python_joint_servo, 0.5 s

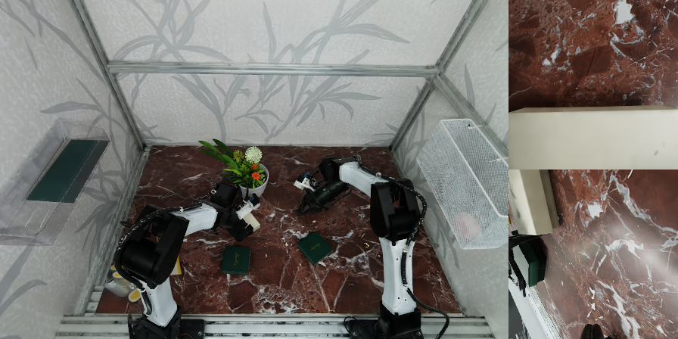R joints 13 131 98 -67 -48 -13, 361 -94 64, -29 71 -65, 23 -61 -76, 0. L joints -23 103 53 -13 15 27, 340 106 27, 30 -42 -86, -81 -58 0, 87. Camera -114 75 885, 63 -1 -77, 0 -100 1
right.servo_j([0.219, 2.284, 1.717, -1.174, -0.843, -0.222])
right.gripper.move(0.000)
left.servo_j([-0.406, 1.796, 0.932, -0.223, 0.254, 0.471])
left.gripper.move(0.087)

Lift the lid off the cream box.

left.servo_j([-0.578, 1.912, 1.093, -0.278, 0.246, 0.458])
left.gripper.move(0.085)
